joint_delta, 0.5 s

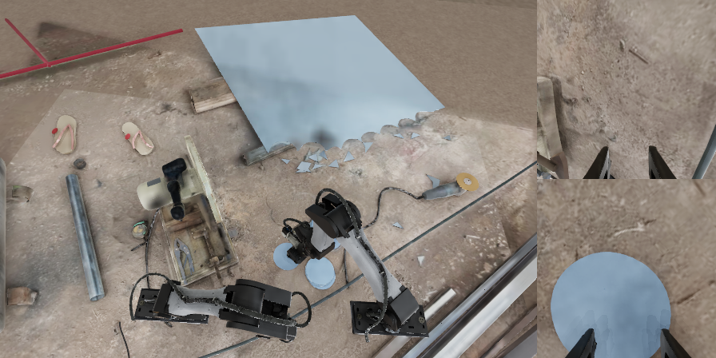R joints 39 162 60 33 -10 -4, 268 -59 35, 17 36 -92, 71 -69 -13, 52. L joints -97 142 48 -6 -22 -41, 37 70 115, 40 11 -91, -76 -51 -39, 32. Camera -111 44 1224, 52 1 -85, 5 -100 2

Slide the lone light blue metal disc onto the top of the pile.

R467444628131546623499 L560576545516380298500
